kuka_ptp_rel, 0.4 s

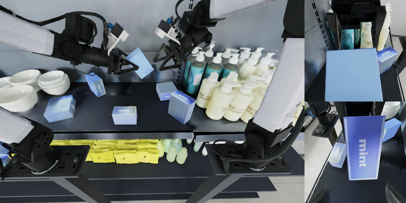R joints 23 103 83 -56 -57 -71, 287 -36 198, -20 83 -52, 98 22 -2, 72. L joints -22 76 40 5 52 24, 270 59 201, 21 -93 -31, -98 -22 0, 44. Camera -165 3 404, 75 -2 -66, -2 -100 1

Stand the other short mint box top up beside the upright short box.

R: PTP_REL {A1 0.05, A2 -0.07, A3 -0.06, A4 0.07, A5 0.03, A6 0.04}
L: GRIP(34.1)
